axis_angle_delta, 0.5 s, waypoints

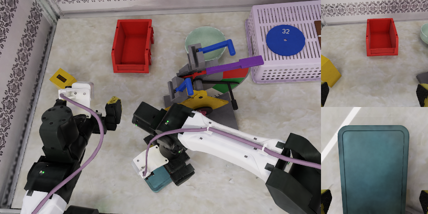R 181 112 64, -17 22 -96, 78 62 1, 93. L 302 284 209, 90 -4 -43, -6 -100 -4, 93. Camera -2 15 853, 40 14 -91, 6 -99 -13

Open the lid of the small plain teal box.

right position: -0.1 -0.1 -2.2; rotation: -0.22 -0.37 0.90 0.6
left position: 0.0 0.0 0.0; rotation: 0.13 0.92 0.38 0.3
